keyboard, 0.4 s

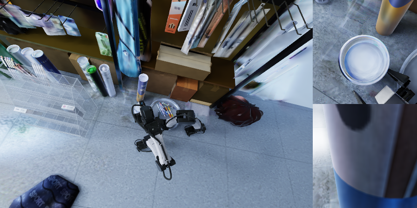R 19 1116 367, -87 17 46, 45 -6 89, 90. L 22 902 324, -24 74 62, 93 0 36, 91. Camera 1193, 13 91 40, 99 -14 0

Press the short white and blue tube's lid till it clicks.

R> d16 r12 s9 k2 l3 L> d3 s6
